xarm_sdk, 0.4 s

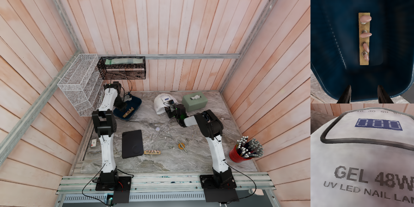R 537 -53 21, 78 49 -39, 53 -85 0, 38. L 476 311 98, 7 -5 -100, -64 -77 0, 38. Camera -113 62 871, 64 -1 -77, -2 -100 0
right.set_servo_cartesian([537.2, -53.4, 21.0, -179.9, -67.2, 31.9])
right.set_gripper_position(353)
left.set_servo_cartesian([475.7, 310.7, 98.3, -179.8, -5.0, -39.5])
left.set_gripper_position(350)

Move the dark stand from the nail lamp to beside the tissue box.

right.set_servo_cartesian([523.0, -61.8, 30.1, -179.9, -67.2, 31.8])
right.set_gripper_position(0)
left.set_servo_cartesian([475.7, 310.7, 98.3, -179.8, -5.1, -39.4])
left.set_gripper_position(354)
